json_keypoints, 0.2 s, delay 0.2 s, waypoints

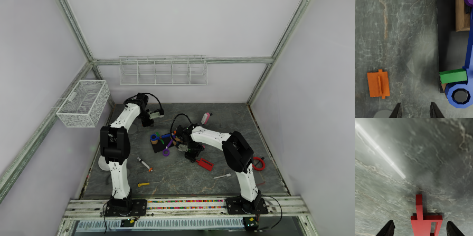R 254 -63 43, -11 -18 -98, 84 -54 0, 58. L 456 210 126, 24 -24 -94, -93 -32 -16, 33. Camera -114 58 871, 64 -2 -77, -2 -100 1
{"right": {"points": [268.2, -40.7, 160.3, 221.4, -41.6, 43.1, 287.4, -83.9, 43.3]}, "left": {"points": [427.7, 239.5, 239.0, 431.9, 202.0, 122.1, 481.0, 218.9, 130.3]}}

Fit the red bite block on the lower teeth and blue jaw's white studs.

{"right": {"points": [245.3, -64.5, 164.9, 219.1, -29.4, 39.7, 281.8, -122.3, 51.3]}, "left": {"points": [427.9, 239.8, 238.8, 432.4, 202.5, 121.9, 480.8, 219.0, 130.0]}}
